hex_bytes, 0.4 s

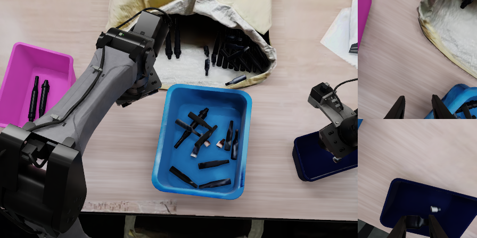R 334 711 235, -9 99 15, 86 0 50, 30. L -105 697 346, -14 97 20, 88 4 47, 38. Camera 812, 0 93 37, 100 0 0

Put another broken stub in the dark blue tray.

73B8F18BA7EB81284CFFF4A3B9A7A783D7EE55C93D
